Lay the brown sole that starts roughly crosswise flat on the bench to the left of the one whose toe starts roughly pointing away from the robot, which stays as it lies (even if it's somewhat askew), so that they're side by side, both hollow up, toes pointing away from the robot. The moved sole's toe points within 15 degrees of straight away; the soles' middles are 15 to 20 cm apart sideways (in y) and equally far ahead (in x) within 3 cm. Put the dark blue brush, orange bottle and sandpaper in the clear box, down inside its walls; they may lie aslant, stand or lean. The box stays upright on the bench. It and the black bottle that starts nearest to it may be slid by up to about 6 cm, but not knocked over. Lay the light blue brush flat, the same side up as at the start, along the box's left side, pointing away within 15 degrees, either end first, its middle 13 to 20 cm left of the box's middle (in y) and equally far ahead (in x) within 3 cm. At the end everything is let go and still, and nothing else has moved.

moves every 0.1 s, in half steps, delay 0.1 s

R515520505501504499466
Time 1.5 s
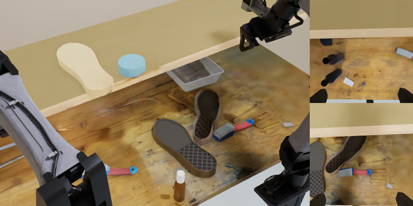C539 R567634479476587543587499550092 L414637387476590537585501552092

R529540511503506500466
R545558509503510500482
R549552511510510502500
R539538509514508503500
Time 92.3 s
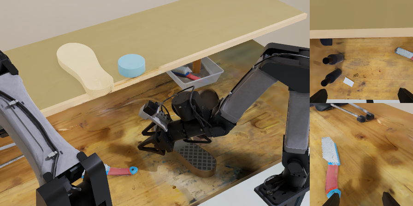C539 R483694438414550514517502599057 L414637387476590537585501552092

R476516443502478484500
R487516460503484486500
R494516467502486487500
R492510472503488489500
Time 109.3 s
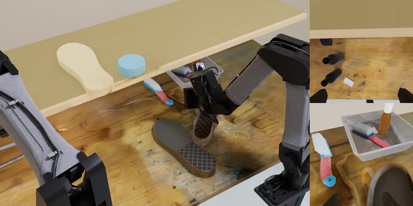C539 R529694499484545588598501518056 L414637387476590537585501552092

hold
hold
hold
hold
R505494485493506498536
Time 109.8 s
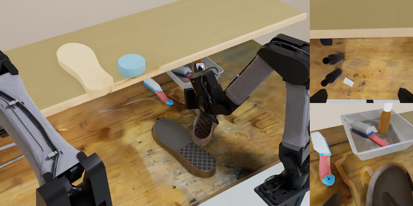C539 R529694499484545588598500518056 L414637387476590537585501552092

R509488469486512500536
R512486452477518497518
R513486444473522498500
R515496438468526495500
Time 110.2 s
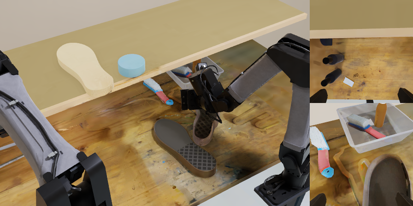C539 R530692493488554583599503513092 L414637387476590537585501552092

R527506433463530494500
R530514421458534493500
R529512417458532493500
R525508434466526494500
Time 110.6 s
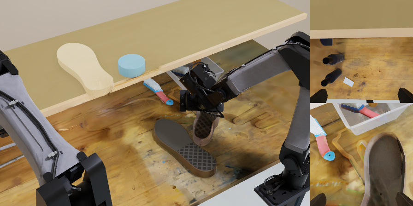C539 R532693483497569572600505499092 L414637387476590537585501552092

R524504441469524494500
R520502445473522495500
R510498446475518497500
R508500451479514495500
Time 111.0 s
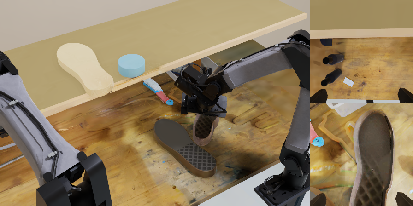C539 R534694477504577564599504489092 L414637387476590537585501552092

R509502461482512495500
R508500468486510494500
R505498470486508494500
R501496472487508495500
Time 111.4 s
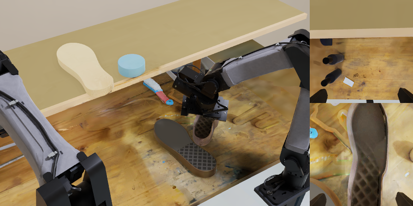C539 R535693471507582557598504481092 L414637387476590537585501552092

R501498472487508495500
R503500472487508493500
R503502477490504493500
R503502483492502491500
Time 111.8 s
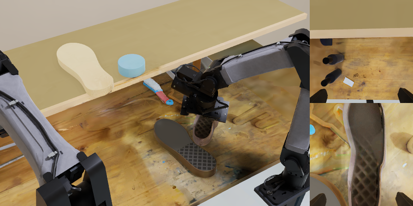C539 R535693469508585553597505477092 L414637387476590537585501552092

R505504487495500491500
R502504490496498490500
R500502492497498491500
R499502493497498491500
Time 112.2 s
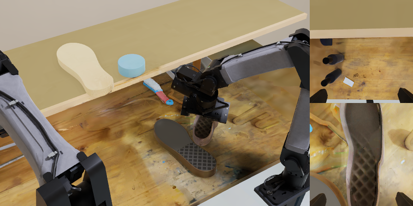C539 R535693468509585551597505476092 L414637387476590537585501552092

R500504494497498491500
R503504497499500493500
R504504499
hold
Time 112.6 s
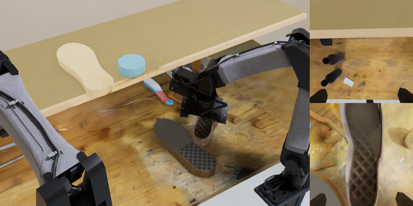C539 R535693467511586550597501476092 L414637387476590537585501552092

hold
hold
hold
R498522518501500501500
R496544534503500503500
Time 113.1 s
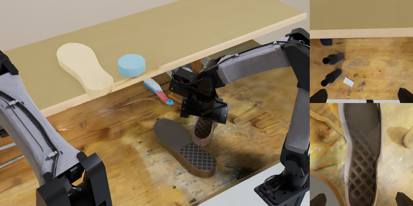C539 R535694467512586550597500476092 L414637387476590537585501552092

R499564545
R506576550501500504500
R508568545
R503556541501498504500
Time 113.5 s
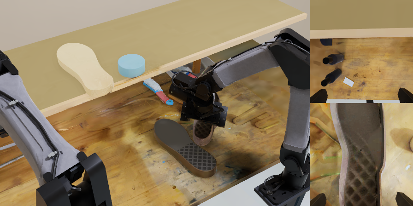C539 R537702472514586549596499474092 L414637387476590537585501552092

R498544530503496506500
R498540521500496506500
R501536513498496504500
R503534509
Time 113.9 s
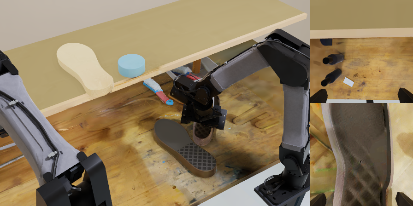C539 R537708476515585550596499473092 L414637387476590537585501552092

R501526504
R501520501
R501514501497496503494
R503514500497496503494
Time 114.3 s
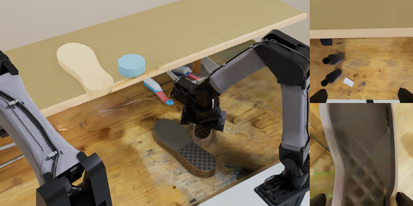C539 R537710477514585550596500473091 L414637387476590537585501552092

R504514499497496503488
R503514500497496503488
R499510501498496504488
R496508504498498504488
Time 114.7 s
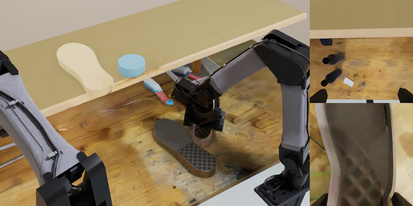C539 R538711476515585550596498474080 L414637387476590537585501552092

R496508501498498504494
R496508501498498504494
R500494500498498504494
R503482497497498503504
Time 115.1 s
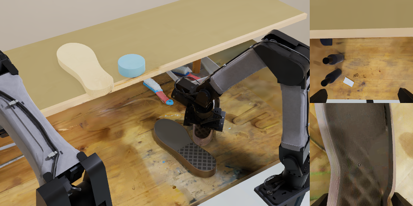C539 R538711476515585550596498474080 L414637387476590537585501552092

R512470486
R519460476500498506500
R520460478
R516466485
R506474497
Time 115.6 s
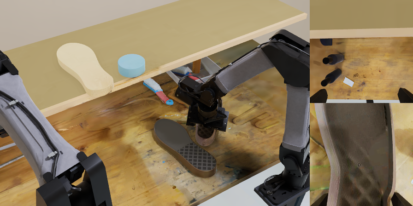C539 R540709474513587548597500474080 L414637387476590537585501552092

R503480500
R504480502
R504480502
R504480502
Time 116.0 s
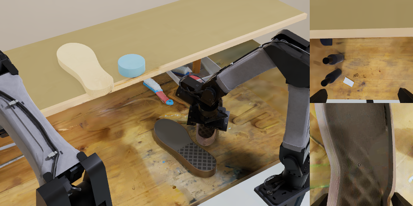C539 R540708473513587548597500475080 L414637387476590537585501552092

R503484503
R503492503
R503498503
R503498503
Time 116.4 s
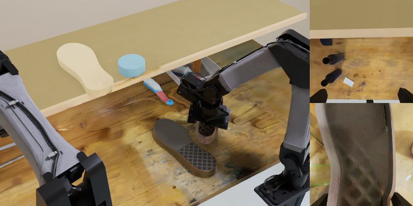C539 R540706473512586549597501475080 L414637387476590537585501552092

hold
hold
hold
hold
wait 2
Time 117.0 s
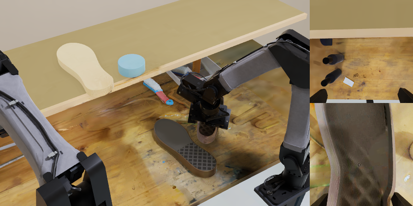C539 R541706474512586550597501474080 L414637387476590537585501552092

hold
R520488509
R539476515503502500500
R551452501503494500500
R555432486500486500500
R518436461496476498500
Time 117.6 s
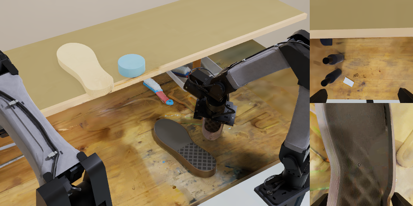C539 R547699474511585552597503475080 L414637387476590537585501552092

R484452443490470498500
R459472431486468497500
R456480440487474498500
R449472444490476504500
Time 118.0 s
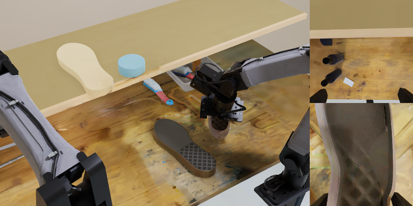C539 R546693465507586551599499489080 L414637387476590537585501552092

R445468439490478507500
R438468429489476508500
R447474442490484510500
R453482440490486507500
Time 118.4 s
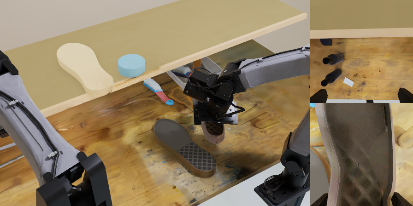C539 R538689456500586550600499503080 L414637387476590537585501552092

R452488433490484504500
R445488420491480503500
R455492438491486503500
R457502441494488500500
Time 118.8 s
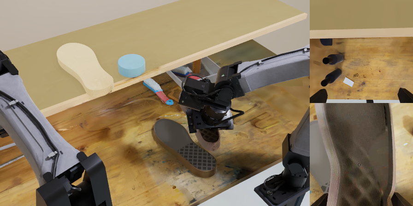C539 R532687447494587549599500514080 L414637387476590537585501552092

R456508437497486500500
R448508425499482499500
R456504445500488500500
R450506457503492503500
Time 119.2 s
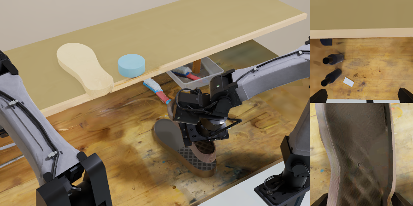C539 R525688435488588547596499527080 L414637387476590537585501552092

R443512458503490503500
R427516450504486504500
R432514455501488507500
R423516460500488508500
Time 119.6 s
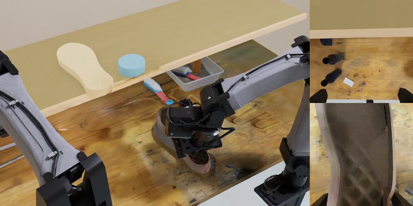C539 R519690428486587547594496534080 L414637387476590537585501552092

R416520464500488508500
R403526457500486508500
R417524463500486508500
R416526464500484508500
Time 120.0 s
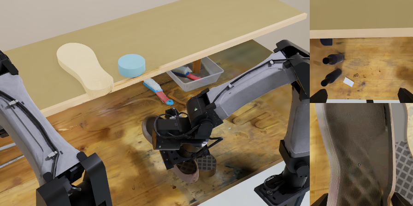C539 R509694422482587547592498540080 L414637387476590537585501552092

R412530466501484507500
R402534461501482507500
R419530467501484507500
R430528473501486507500
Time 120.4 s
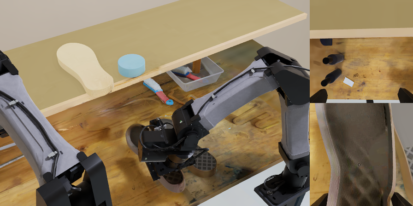C539 R500698419479586546589498545080 L414637387476590537585501552092

R437528477501488507500
R435530476500490506500
R442528478500490506500
R451526481500492506500
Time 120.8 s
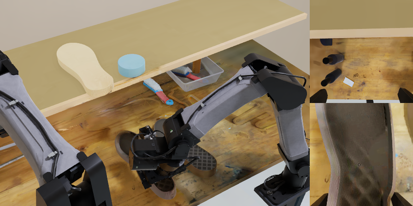C539 R494702416477586546587498549080 L414637387476590537585501552092

R458524485498494504500
R461526485498496504500
R464526485498496504500
R466524485498496504500
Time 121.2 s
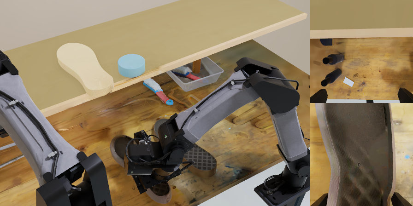C539 R491705415476586545587498550080 L414637387476590537585501552092

R469524488498496504500
R469524488497496506500
R473522490497496506500
R476520490498496504500
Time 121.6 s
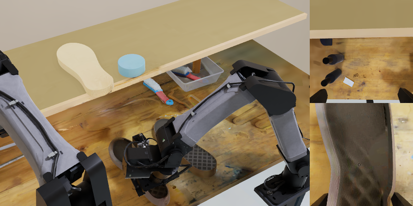C539 R490707415475586545587498550080 L414637387476590537585501552092

R479518490
R482520490
R483518491
R483518491
